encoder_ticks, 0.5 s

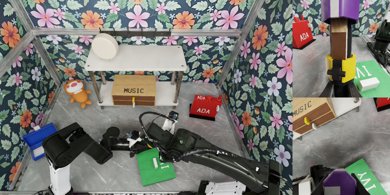R joints 62 69 67 -59 34 76, 217 -106 230, 68 8 -73, -26 -90 -34, 37. L joints -42 111 32 71 47 5, 216 -64 113, -1 -99 -10, -100 0 1, 21. Camera -130 -44 883, 64 -1 -76, 0 -100 1
2756,2837,2805,1380,2439,2917,37,1566,3313,2415,2858,2583,2106,21

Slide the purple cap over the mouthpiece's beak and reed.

2764,2848,2775,1419,2442,2928,32,1566,3313,2415,2858,2584,2106,10
